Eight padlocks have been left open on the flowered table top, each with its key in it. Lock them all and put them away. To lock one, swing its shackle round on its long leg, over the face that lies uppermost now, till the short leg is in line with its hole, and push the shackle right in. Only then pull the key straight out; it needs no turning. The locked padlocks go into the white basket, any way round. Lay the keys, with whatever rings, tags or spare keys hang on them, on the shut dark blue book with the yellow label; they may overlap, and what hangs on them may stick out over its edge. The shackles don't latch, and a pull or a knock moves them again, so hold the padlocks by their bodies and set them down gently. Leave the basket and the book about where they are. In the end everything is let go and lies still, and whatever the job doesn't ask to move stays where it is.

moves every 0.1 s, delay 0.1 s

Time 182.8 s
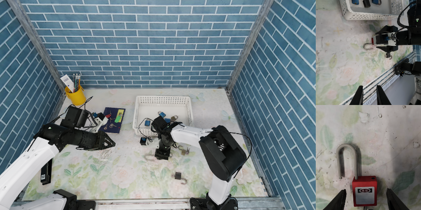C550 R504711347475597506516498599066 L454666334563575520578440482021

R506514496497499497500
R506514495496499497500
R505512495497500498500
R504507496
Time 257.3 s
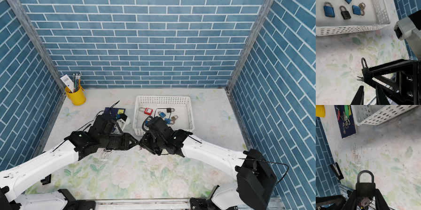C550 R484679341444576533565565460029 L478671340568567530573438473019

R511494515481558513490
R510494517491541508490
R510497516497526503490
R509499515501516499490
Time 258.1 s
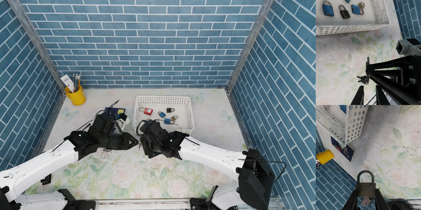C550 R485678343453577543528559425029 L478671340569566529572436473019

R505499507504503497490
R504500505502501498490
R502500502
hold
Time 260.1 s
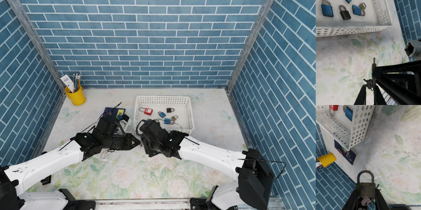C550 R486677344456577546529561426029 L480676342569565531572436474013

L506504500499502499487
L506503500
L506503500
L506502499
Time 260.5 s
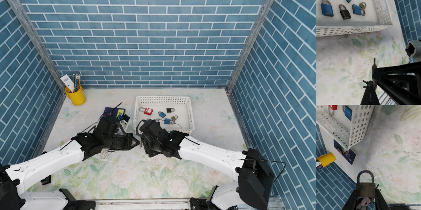C550 R486678344456577546529560426029 L480677343569566530572436474000

L505500499
L497503494499500501500
L489508489497499503500
L484505485497500503500
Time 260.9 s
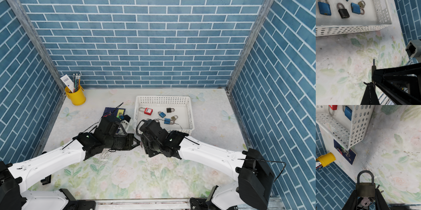C550 R486678344456577546529560426029 L481677342570565529572435473000

L479503481497501503500
L482495483499501501500
L486489486501501500500
L487494490
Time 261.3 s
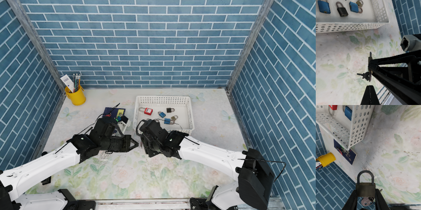C550 R486678344456577546529560426029 L479673339571564529570434472000

L486499490
L488503493498500503500
L489506494498499503500
L490507496498499503500
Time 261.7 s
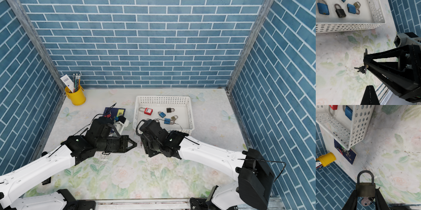C550 R486677344456577546529561426029 L478671337572563529569434472000

L491506497
L492505497
L492505497
L493505497
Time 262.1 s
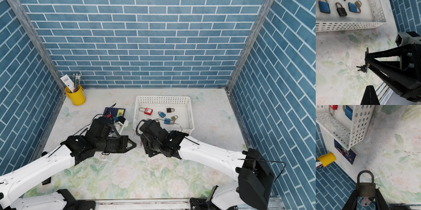C550 R486677344456577546529561426029 L477671337572563529570434472000

L494505498
L496506499
L498505499
L499503500
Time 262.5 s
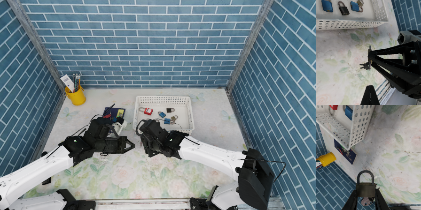C550 R486677344456577546529561426029 L476672336571565529571435473000

hold
hold
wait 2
L504500505500499499514
L507500508499499497513
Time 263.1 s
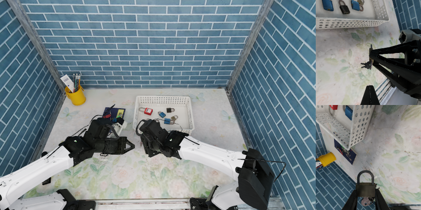C550 R486677344456577546529561426029 L475672336571565529571435473002

L513496515501499496510
L518491521502499495500
L519489522502499495500
L519486522503499495500
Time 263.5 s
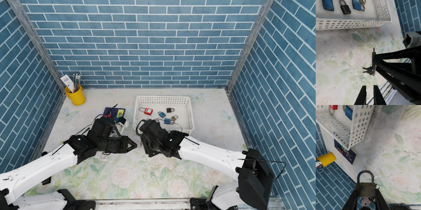C550 R486677344456577546529561426029 L478675339570566528571435474012

L518487518504499495500
L517492514503498497500
L514501508501498498500
L512508505499498499500
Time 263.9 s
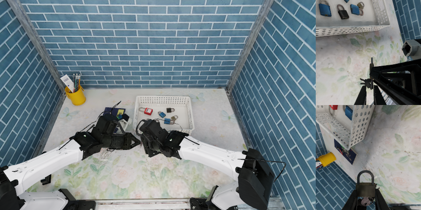C550 R486677344456577546529561426029 L480675343570565529571435474012

L509505502500499499500
R498500499 L507503500499501499500
R497499499 L505503498
R497499499 L505503498
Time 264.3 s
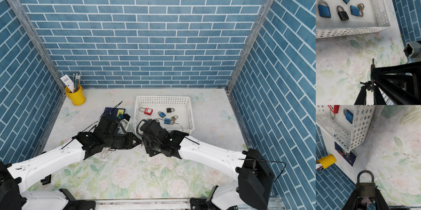C550 R487678345458577547529561426029 L481675343571564530571435473012

R497499499 L504503499
R497499499 L504503499
R497499499 L504503499
R498499500 L505503499
R498499500 L504503499
R498499500 L504502499
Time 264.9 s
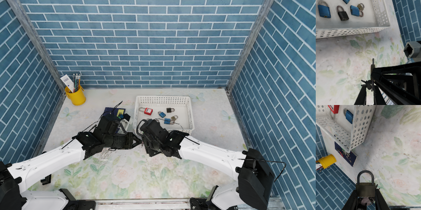C550 R487678345458578547529561426029 L482676343571564530571435473012

R497499499 L503502498
R496498499 L503501498
R496497499 L502501498
R496497500 L502500499
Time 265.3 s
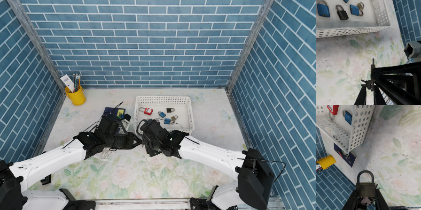C550 R488678345459578546529560425029 L482676343571564530571434474012

R496497500
R496497500
R496497500 L500497498
R496497500 L498495497
R496497500 L498494495
R496497500 L499494494
R496497500 L500495495
R496497500 L502497496
R497497500 L503498496
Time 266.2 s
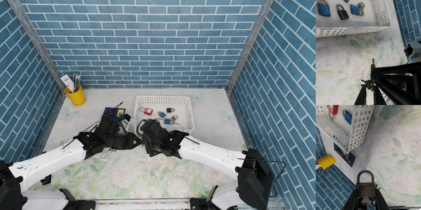C550 R487678345458578546529560425029 L482676343570564530571434475012

R497497500 L504498497
R497497500 L505499497
R497497500 L505499497
R497497500 L504498497
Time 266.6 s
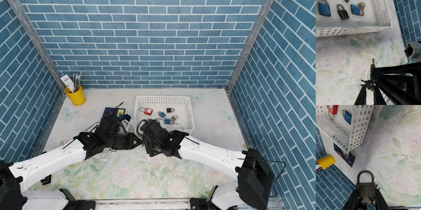C550 R488678345458578546529560425029 L482676343570565530571435475012

R497497500 L504498498
R496496501 L504498498
R496496501 L504498498
R496496501 L504498498
R497496501 L504497498
R496496501 L504497498
R497496501 L504498498
R496496501 L499495494
R496496500 L494492490499503500500
R497496501 L491489488499503500500
R497496501 L489487487500503500500
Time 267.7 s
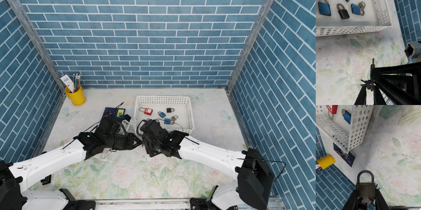C550 R487678344457578546529560425029 L481676342569565530572435476012

R500497503 L493488491
R507502502500502497490 L496490495502501499500
R515508501499504493490 L497490498
R515508501499504493490 L497490498
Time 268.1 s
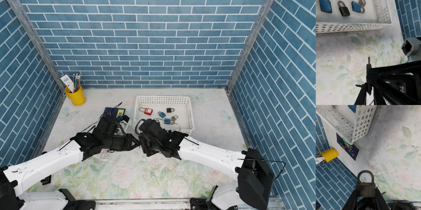C550 R483676344450574546527563427029 L480675341570566529572435476012

R514508501499504493490 L497490498
R514508501499503493490 L497491498
R513508499498503494490 L497491499
R511509498497502495490 L497492499
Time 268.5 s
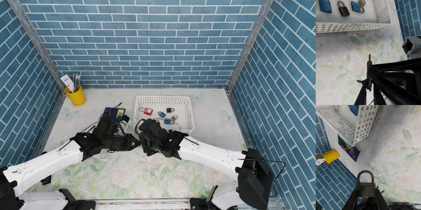C550 R484676345453574547527564428029 L480675341570565529571435475012

R507507497498501496490 L498495499
R504504498 L498498500
R502502499
hold
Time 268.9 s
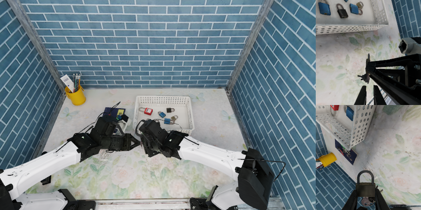C550 R486677344456577547529561426029 L480673340570564530571434474012

hold
hold
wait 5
L503500504500500499507
L506502507501500499507
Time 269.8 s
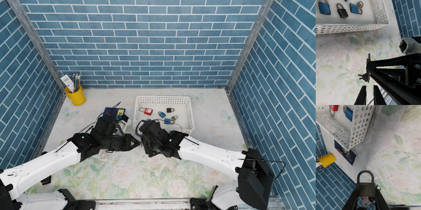C550 R486678344457577547529561426029 L480673340571565529571435474015

L509504508
L512506510
L512507509
L511508508
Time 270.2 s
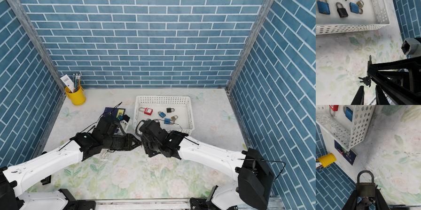C550 R486678344457577547529561426029 L481675341570565529571435474018

L509504505
L505502503500499500500
L503503502
L503503503
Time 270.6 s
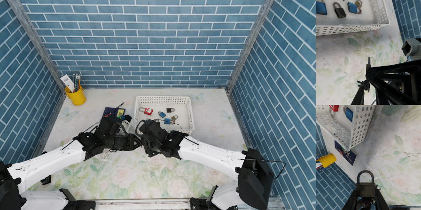C550 R486677345457577547529561426029 L483676341571564529570434473018

L502503503
L502503503
L502503503
L502502503
L502501504
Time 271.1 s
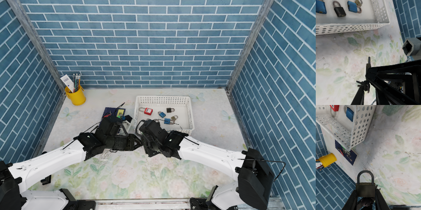C550 R486677345457577547529561426029 L483676341571565528571435473018

L501499503
L501498503
L501497502
L501497502
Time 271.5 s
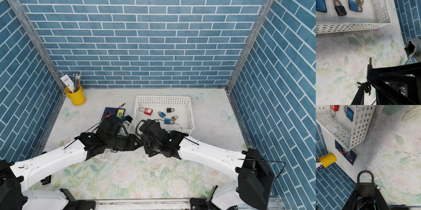C550 R486677345456577547528561426029 L483677342570565528571435474018

L501497502
L501497502
L501497502
L501497502
L501497502
L501497501
L501498501
L501498501
L501498501
L501498501
L501498500
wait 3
L500499500501500499481
L500499500501500499481
L499500499500500500493
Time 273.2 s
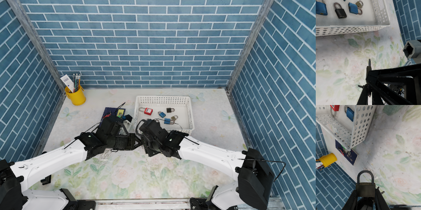C550 R486677345456577547528561426029 L484676342570565529571435474007

L499501499499500500494
R501502499 L499501499500500500494
L495500494499500501494
L491500490498500502494
L485498485497501502494
R501502499 L481497481497502502494
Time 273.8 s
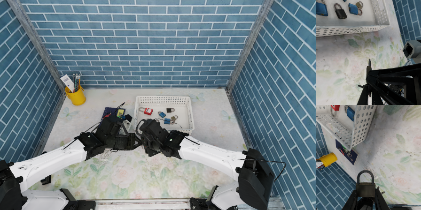C550 R485676345455576547528562426029 L483675342570564530571435474007

R502504500 L482495481498502501494
R502504500 L485494482499502500494
R502504500 L487499484
R501503501 L485509485496501504494
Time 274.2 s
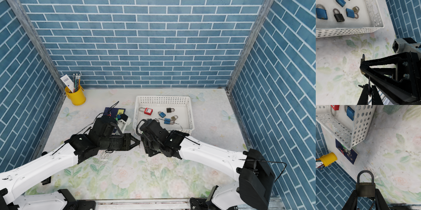C550 R486677345455576547528561426029 L481669339573560533568433471006

R501503501 L487517486494501505494
R501503501 L488520488493501506494
R501503501 L489521489493501506494
R501503501 L490520490493501505494
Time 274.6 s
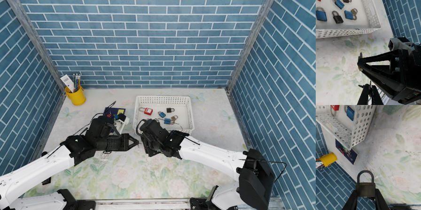C550 R486677345456576547528561426029 L479667338573560533568433470006

R501502500 L490519491494501505494
R500502500 L490519491494501505494
L492516492495501505494
L495509494497501503494
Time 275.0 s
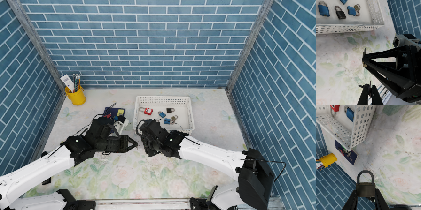C550 R486677345456577547528561426029 L478671336571563530570434473006

L498504496
L499501498
hold
hold
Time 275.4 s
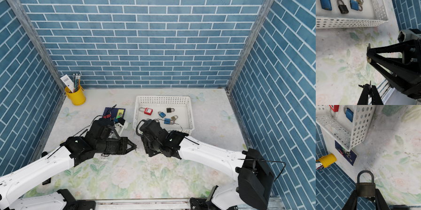C550 R486678345457577547528561426029 L477672335571565529571434473006

hold
R508501509500500498490 L494502511500499500494
R516503518500501495490 L488505520500497501494
R533506535500502488490 L476511540500494503494
R546508548499502481490 L470517552500492505494
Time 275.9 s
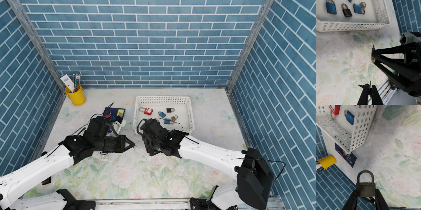C550 R489679347460578548529560426029 L474673339570565531572435476006

R554506556497501475490 L465519563501490506494
R557505558495499472490 L464514568502489507494
R560507557491497469490 L464511571503489507494
R565509555488496466490 L462511573504488507494
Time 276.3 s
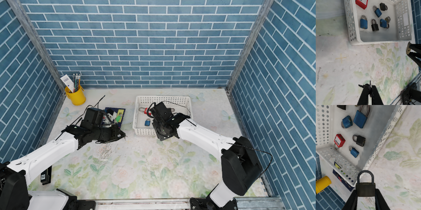C550 R506683370484587546538548421029 L458682360558572539580441491006

R567511553484495467490 L459514573503487508494
R569511550481495468490 L455517573502486509494
R565516541480495473490 L454519573502486510494
R560522533479495476490 L454521573501486510494
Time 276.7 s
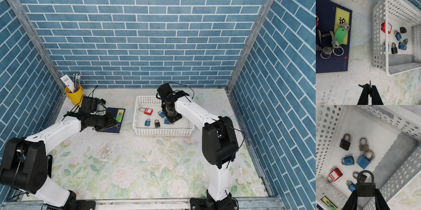C550 R524688392510593534549525417029 L444688381546576545584446504006

R546534516480495481490 L464526566501488509494
R534542506482495485490 L472530560500489508494
R522544496487496490490 L488534545500492506494
R514540495492497494490 L498534536501494505494
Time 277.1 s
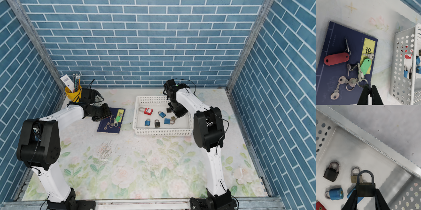C550 R534699399523595521553506416029 L435696397537580548587452513006

R509533497496499497490 L503527527502495503494
R507530500 L505520524502496502494
R506525501 L504510519502496501518
R506521500 L504507514502497501518
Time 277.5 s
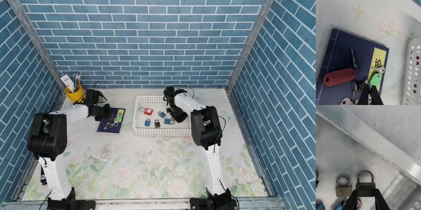C550 R535711397525595517555501417029 L434705404533581549588455516009

R506513500499500498514 L504503510501497501514
R506507499499500498514 L504503509
R506505498498500498512 L504504508
R507504496497500498500 L503504508
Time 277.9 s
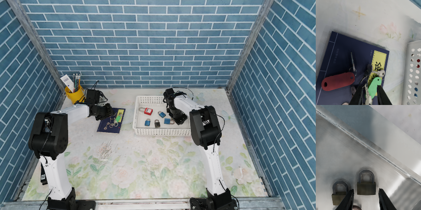C550 R535713398525595519555502417042 L434704405532580550588455517023

R507504496497500498500 L502504506
R507504496497500498500 L501504503
R506504496497500498500 L500502502
R506504496497501499500
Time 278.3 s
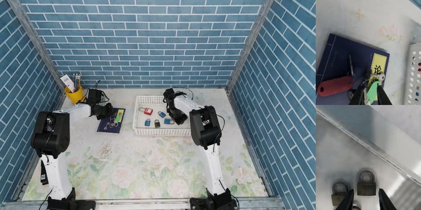C550 R535713398525595519556502417042 L435705406531581550588455518023

R505503497
R504501498
R501499499
hold
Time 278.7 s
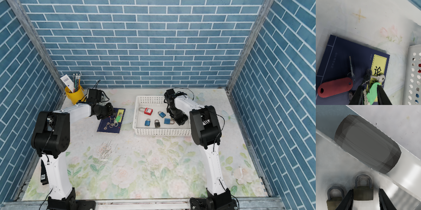C550 R537714398526595517555500417042 L435705406531581550588455518023

hold
hold
hold
hold
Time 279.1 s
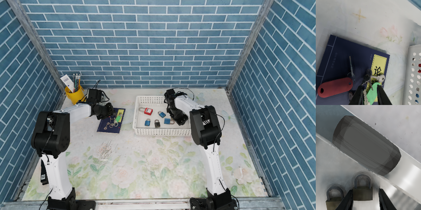C550 R537714398526595517555500417042 L435705406531581550588455518023

hold
hold
R498499501
R499499502
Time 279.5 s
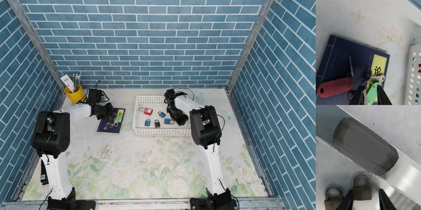C550 R537714397526595516555499417042 L435705406531581550588455518023

R499499502
R499499502
R499499502
R499499502
R499499502
R499499502
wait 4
R499491500 L498489497
R499481500 L497477494
R500460500 L494459483
R501444496 L491441474
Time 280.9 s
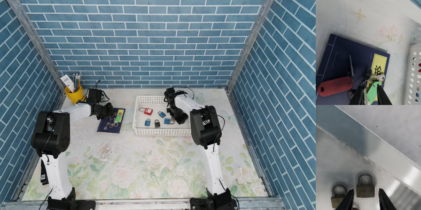C550 R536710399526595518555501417041 L435705405531582548588456519023

R503432489 L489432460
R505426481 L490435448503501500500
R509434467 L490458447
R511442458 L491479452497501500500
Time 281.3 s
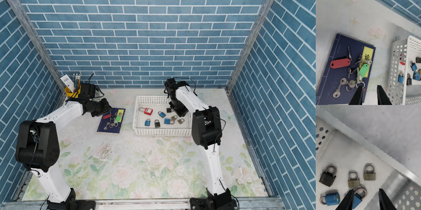C550 R536695400525595519555502417042 L434685397531579553587454516023

R513455448 L492495469496501500500
R513468442 L494502479496501500500
R510480449 L495501487497501500500
R506485460 L496499490
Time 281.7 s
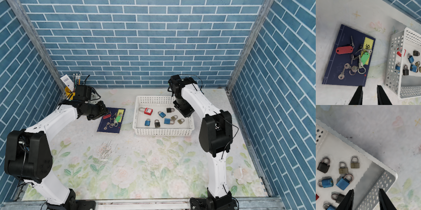C550 R541681384526595516555499416042 L433682389531580551588455518023

R502490477 L496498490
R501494486 L496498491
R500496492 L496497492
R499496493 L498496495
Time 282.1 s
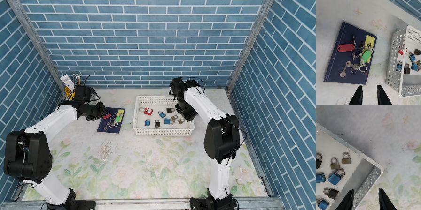C550 R542680380526595516555499416042 L432682388531581550588455518023

R499495494 L499496498
R499494497
R500497498
hold
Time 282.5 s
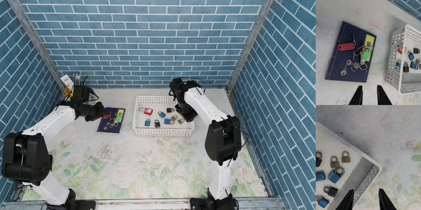C550 R541678379525595517555501416042 L432681387532580550588455517023

R501502499
hold
hold
hold
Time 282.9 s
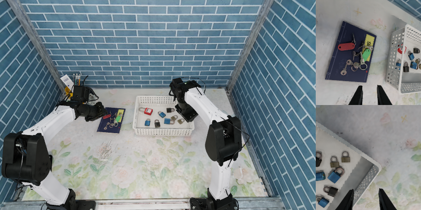C550 R541678379526595517555500416042 L432681387532580550588455517023

hold
hold
hold
hold
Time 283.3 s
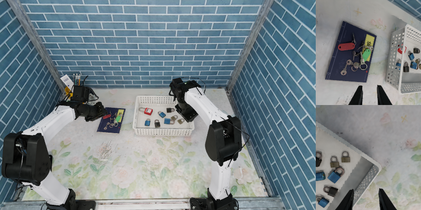C550 R541678379526595517555500416042 L432681387532580550588455517023

hold
hold
hold
hold
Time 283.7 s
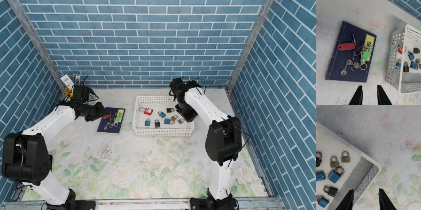C550 R541679379526595517555500416042 L432681387532580550588455517023

hold
hold
